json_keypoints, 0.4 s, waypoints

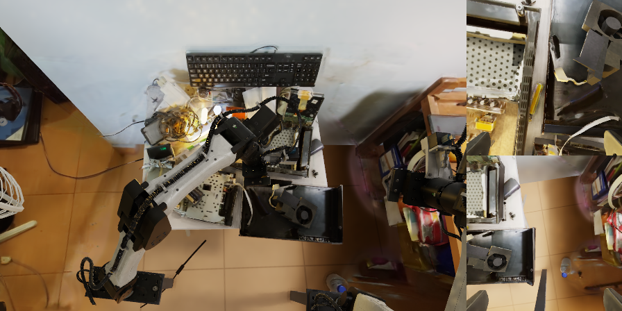R 275 -355 313, 46 2 -89, -2 -100 -3, 94. L 345 -48 149, 5 -38 -92, -100 -8 -2, 94. Camera 44 21 926, 39 2 -92, 10 -100 2
{"right": {"points": [220.0, -357.1, 419.5, 276.7, -298.3, 314.7, 274.2, -412.2, 311.4]}, "left": {"points": [339.0, -2.2, 259.2, 288.4, -53.2, 147.5, 402.0, -43.6, 149.8]}}

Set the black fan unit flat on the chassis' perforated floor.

{"left": {"points": [293.1, -91.0, 204.4, 226.2, -125.2, 94.8, 336.3, -154.7, 96.1]}}
